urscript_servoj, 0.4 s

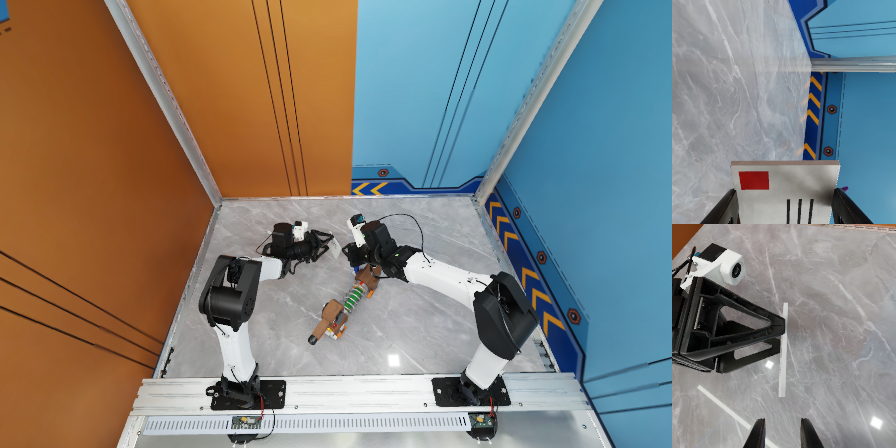R joints 39 100 71 -8 -3 19, 381 20 147, 57 54 -63, 48 -83 -28, 23. L joints -12 113 56 31 46 -67, 444 86 98, 46 -83 -31, 10 -30 95, 58. Camera -113 53 892, 63 0 -78, -1 -100 -2
servoj([0.6835, 1.7487, 1.2366, -0.1479, -0.0600, 0.3231]) # right
rq_move(192) # right
servoj([-0.2167, 1.9656, 0.9794, 0.5334, 0.7974, -1.1776]) # left
rq_move(97) # left

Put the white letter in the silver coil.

servoj([0.6847, 1.7517, 1.2446, -0.1371, -0.0667, 0.3231]) # right
rq_move(191) # right
servoj([-0.2169, 1.9513, 0.9801, 0.5520, 0.8055, -1.1740]) # left
rq_move(110) # left
